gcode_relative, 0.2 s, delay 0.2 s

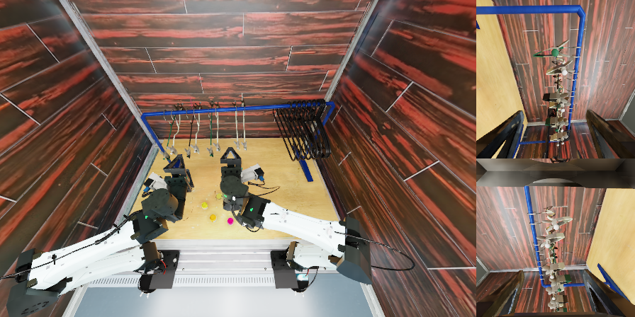R 299 -34 361, 100 5 -1, -1 2 -100, 89. L 275 145 348, 100 5 3, -3 -2 100, 90. Camera -47 -63 796, 62 0 -79, -1 -100 0

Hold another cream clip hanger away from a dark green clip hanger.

T1 G91 G1 X1.0 Y0.5 Z-0.9 A-0.3 B0.1 C0.5 S89.8
T2 G91 G1 X0.0 Y0.0 Z0.0 A0.0 B0.0 C0.0 S90.2
